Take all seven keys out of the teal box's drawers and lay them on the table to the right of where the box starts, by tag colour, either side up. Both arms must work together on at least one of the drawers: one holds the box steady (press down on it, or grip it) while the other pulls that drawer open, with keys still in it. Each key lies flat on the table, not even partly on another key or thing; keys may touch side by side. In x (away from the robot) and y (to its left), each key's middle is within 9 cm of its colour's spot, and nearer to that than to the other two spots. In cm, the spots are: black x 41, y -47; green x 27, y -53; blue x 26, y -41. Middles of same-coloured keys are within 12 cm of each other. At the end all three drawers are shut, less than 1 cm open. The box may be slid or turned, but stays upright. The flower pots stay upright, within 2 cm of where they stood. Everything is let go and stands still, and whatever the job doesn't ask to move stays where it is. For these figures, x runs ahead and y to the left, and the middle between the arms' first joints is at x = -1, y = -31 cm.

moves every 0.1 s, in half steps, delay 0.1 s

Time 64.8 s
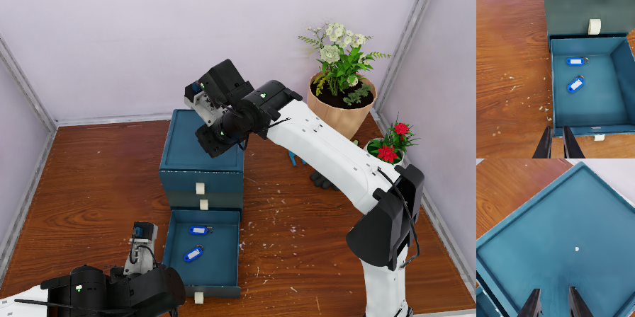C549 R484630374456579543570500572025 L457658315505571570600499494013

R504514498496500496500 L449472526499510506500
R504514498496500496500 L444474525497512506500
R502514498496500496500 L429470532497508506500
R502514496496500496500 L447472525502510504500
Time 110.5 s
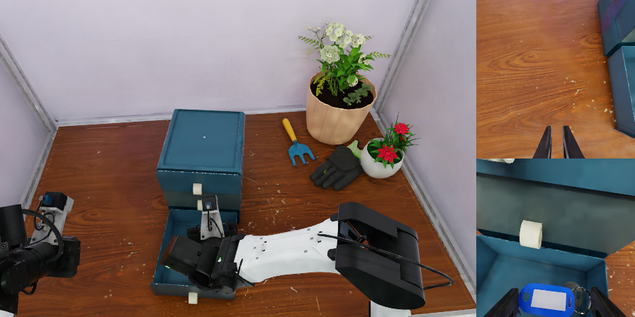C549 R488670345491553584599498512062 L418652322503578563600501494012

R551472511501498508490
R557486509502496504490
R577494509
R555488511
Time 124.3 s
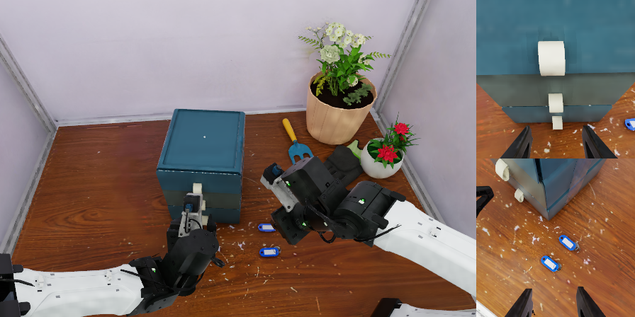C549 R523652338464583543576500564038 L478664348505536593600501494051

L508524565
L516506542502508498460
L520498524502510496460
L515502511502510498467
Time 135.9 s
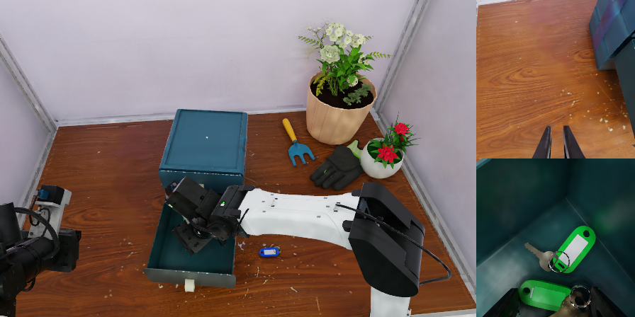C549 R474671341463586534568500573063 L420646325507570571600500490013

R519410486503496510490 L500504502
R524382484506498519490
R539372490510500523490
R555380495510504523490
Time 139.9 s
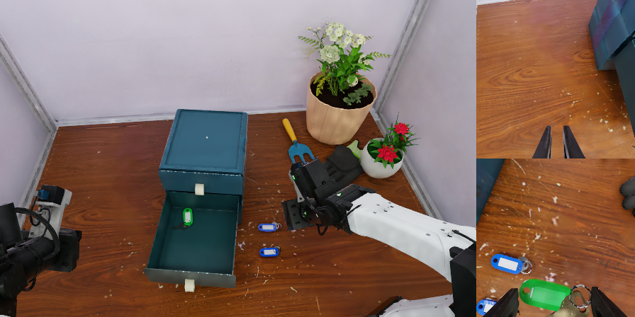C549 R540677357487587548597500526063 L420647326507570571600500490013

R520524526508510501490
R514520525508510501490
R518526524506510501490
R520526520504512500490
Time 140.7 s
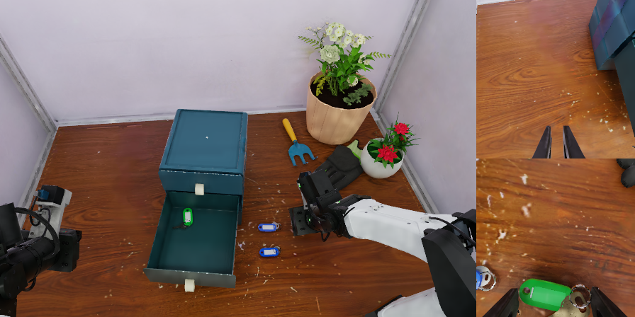C549 R546688358491588547598499520063 L420647326507570571600500490013

R505514512502510502490
R505512514504512502490
R505512514504512502490
R507508515504510502490
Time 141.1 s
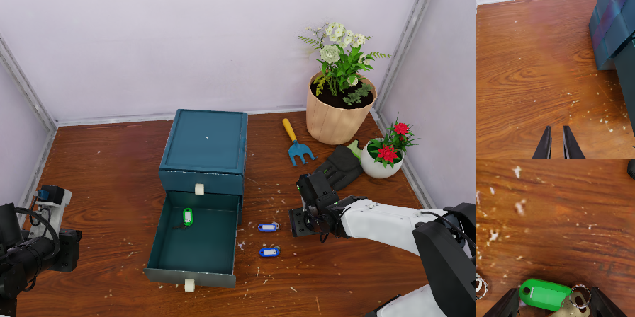C549 R546691358492588546598500517063 L420647326507570571600500490013

R505502514504508502516
R505500512504506500516
R505500511504506500515
R505500511504506500500
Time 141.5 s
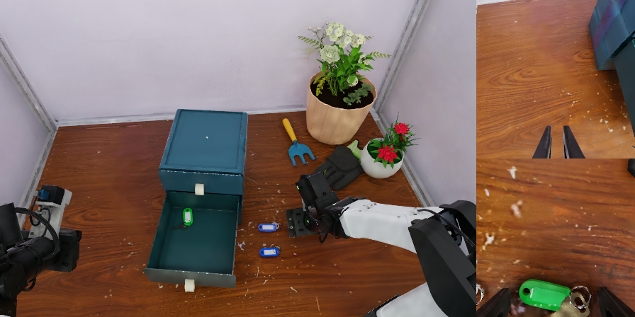C549 R546691359492588547599500516077 L420647326507570571600500490013

R505500509502506500500
R505500509502506500500
R505500509502506500500
R505500509502506500500
R505500509502506500500
R505500509
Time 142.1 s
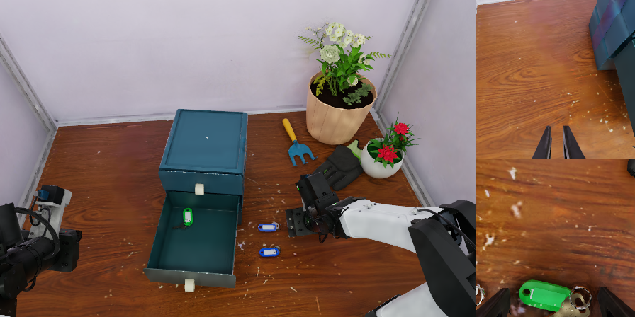C549 R546691359492588547599501516078 L420647326507570571600500490013

R505500509
R505500507
R504500502
hold
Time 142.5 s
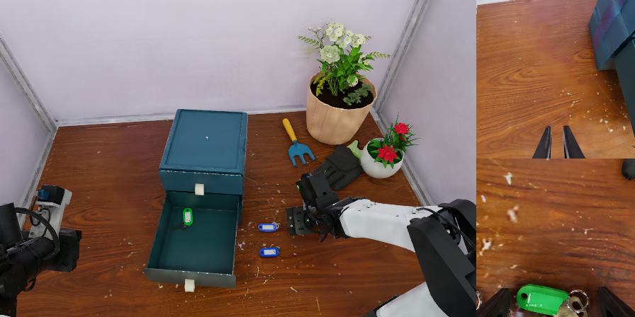C549 R546691360493587548599501513078 L420647326507570571600500490013

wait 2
R494454501500504502494
R486408503500510504495
R466368501503508506490
R450346499511506509493
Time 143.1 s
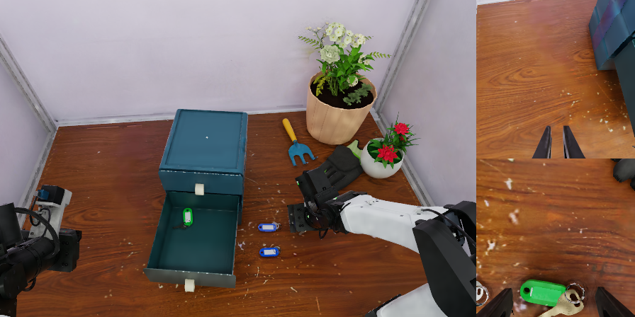C549 R546685361494588547599502510071 L420647326507570571600500490013

R432362478511500509488
R427384463510498505492
R418400456514496505488
R409404458520496506492
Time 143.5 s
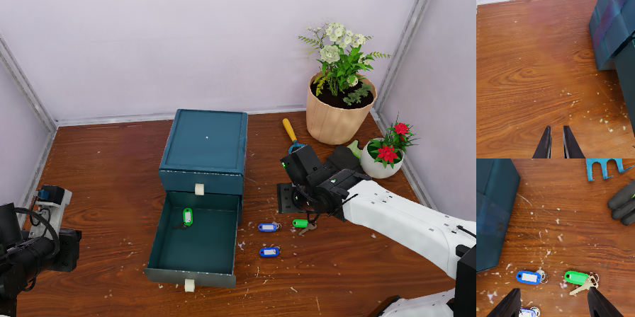C549 R533664360487583554599507513057 L420647326507570571600500490013

R415418462521498508488
R424428471521502508492
R432438480522504506495
R455456490518506504500
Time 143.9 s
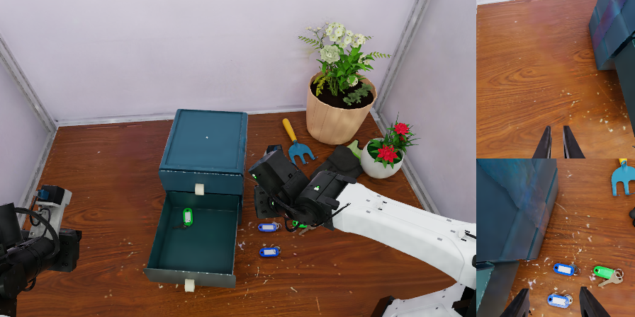C549 R517654353481578560598509519044 L420647326507570571600500490013

R449466489516504503500
R441470487516504503500
R419464483520500506500
R435466486518500506500
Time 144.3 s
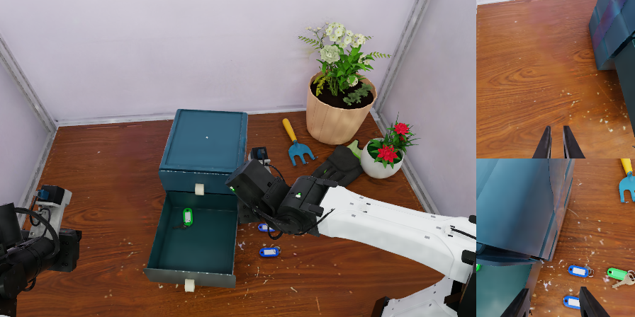C549 R510651351481575564598508519043 L420647326507570571600500490013

R439472490518502506500
R430476494518504506500
R413478490517502508500
R428480491515502507500
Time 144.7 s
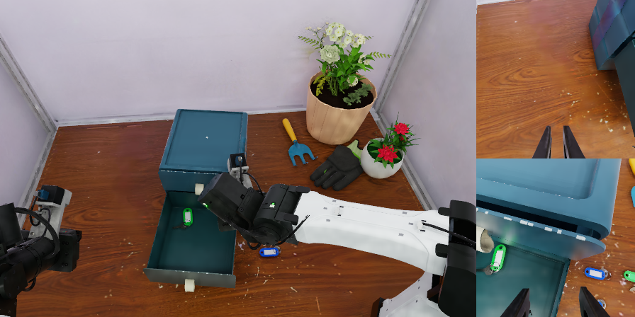C549 R497651347481571568597506522043 L420647326507570571600500490013

R434486494515504507500
R432492498516504505500
R414502496516502503500
R432498496514502503500
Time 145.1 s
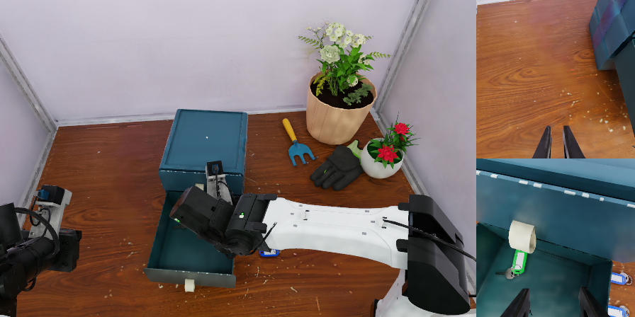C549 R486653346481568571597505522043 L420647326507570571600500490013

R442504501514504503500
R449504505514504503500
R445508507514504503500
R453506504512502503500
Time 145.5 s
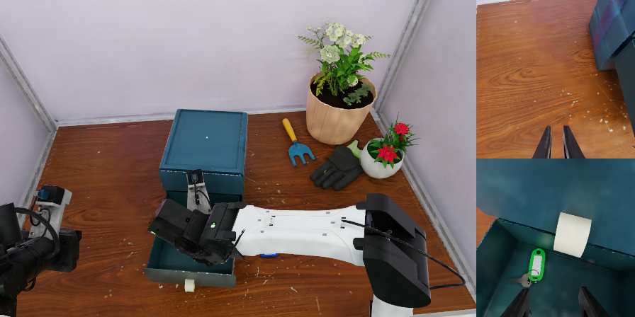C549 R478658346482566573598502521043 L420647326507570571600500490013

R465504505512504503500
R473498508514504503500
R477496510514504503500
R479498508512504503500
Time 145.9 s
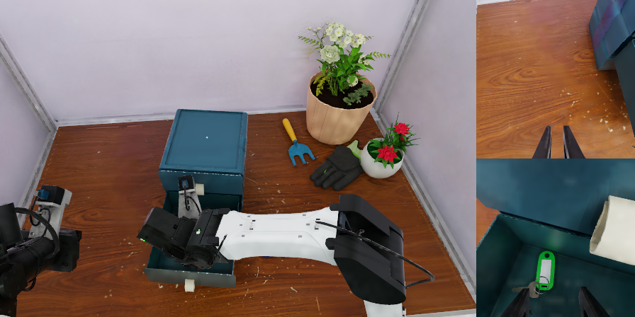C549 R474663347485564575598500520043 L420647326507570571600500490013

R481496506512504503500
R481494506512504503500
R481494506512502503500
R479494506512502503500
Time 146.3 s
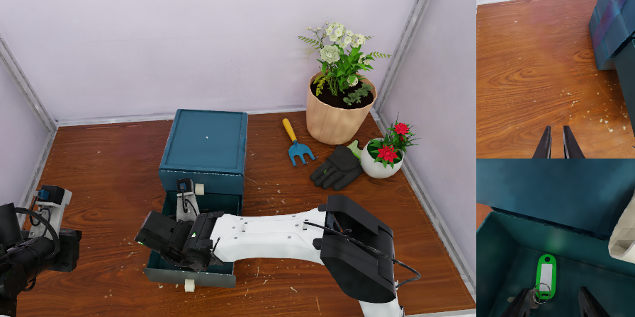C549 R473666348487562577598499518043 L420647326507570571600500490013

R482490502510502503500
R486488501508500501500
R486484499508500503500
R488482497508500503500
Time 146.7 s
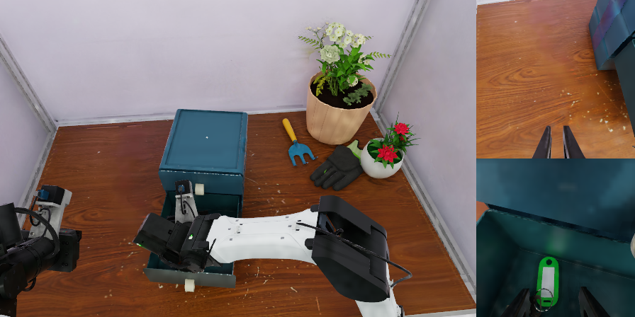C549 R472667349488561578598498517043 L420647326507570571600500490013

R488482497506500503500
R488482497506500503500
R488482497506498503500
R488484497506498503500
R488484497
R490486495
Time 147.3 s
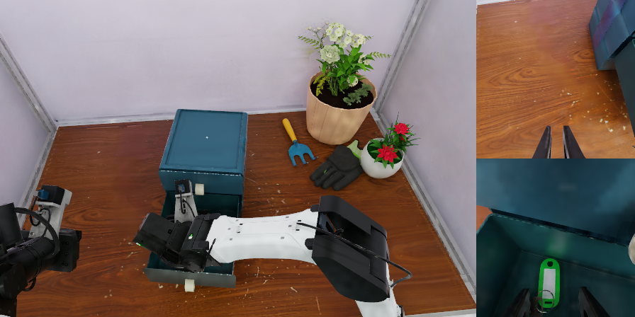C549 R472667349487560579599499517043 L420647326507570571600500490013

R490486495
R490486495
R492486495
R492486495
R490486495
R492486495
R492486495
R492486495
R492486495
R492486495
R492488495
R494488497
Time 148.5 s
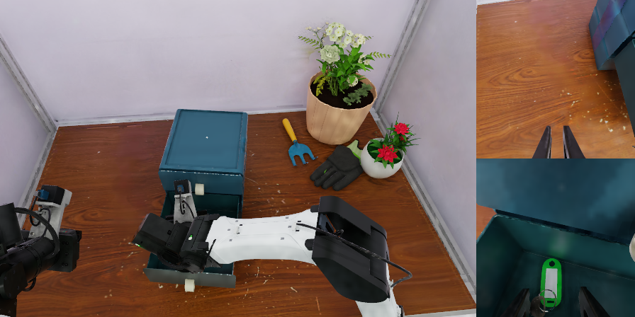C549 R472666349487560579599499517043 L420647326507570571600500490013

R496490502
R496490502
R498492502
R495500506
R493506509
R493510511
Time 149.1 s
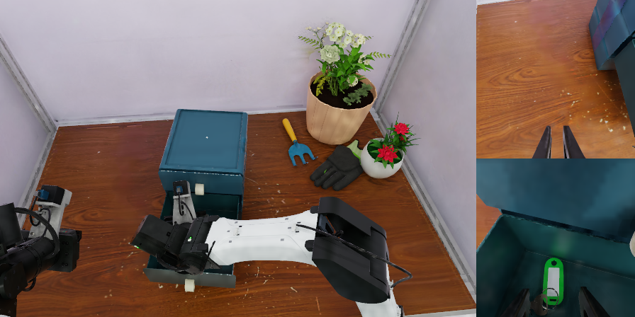C549 R471666348486559580598500518043 L420647326507570571600500490013

R495518512
R497522514500498498500
R497522514
R499522512
